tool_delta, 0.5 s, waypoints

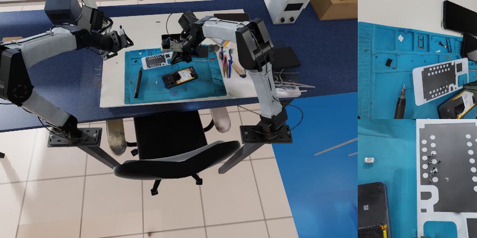R -20 768 634, -62 77 -15, -23 0 97, 4. L -229 671 625, 45 76 47, 83 -54 9, 92. Camera 815, 1 91 40, 100 -1 0

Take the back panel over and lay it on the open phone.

R511551516493500510496 L500500500
